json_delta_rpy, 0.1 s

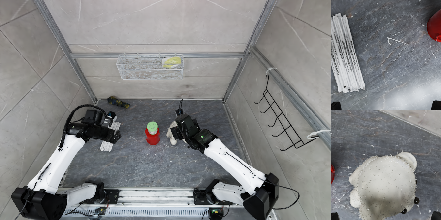R 302 -149 248, 76 7 -65, 29 -93 23, 93. L 272 249 209, 43 -16 -89, -34 -94 0, 94. Camera -121 -57 886, 65 1 -76, 0 -100 -1

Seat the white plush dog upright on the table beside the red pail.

{"right": {"position": {"x": -1.5, "y": -0.1, "z": 1.6}, "rotation": {"roll": -0.1, "pitch": -0.1, "yaw": -0.1}, "grip": 1.00}}
